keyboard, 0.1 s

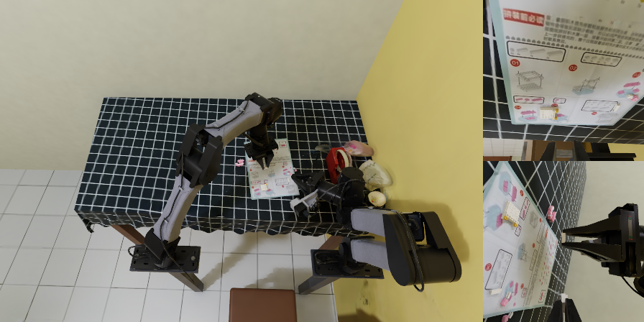R 170 783 416, -77 28 57, -21 -96 18, 4. L 73 805 479, 18 94 -30, 95 -9 31, 15. Camera 879, -1 85 52, 100 1 0

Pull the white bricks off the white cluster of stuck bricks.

R> x2 L> f2 s1 x2
